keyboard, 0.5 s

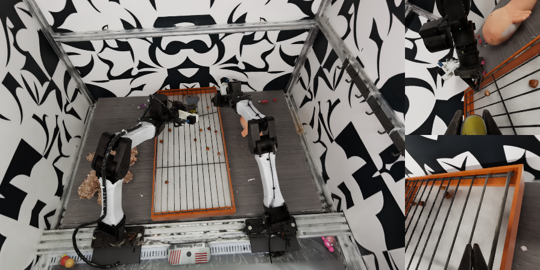R 47 899 836, -60 56 57, 79 50 34, 0. L -49 795 679, 83 29 49, 0 87 -50, 20. Camera 980, -1 83 56, 100 1 0

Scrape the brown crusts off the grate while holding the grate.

R> a1 L> d27 r2 s143 k1 q3 x20
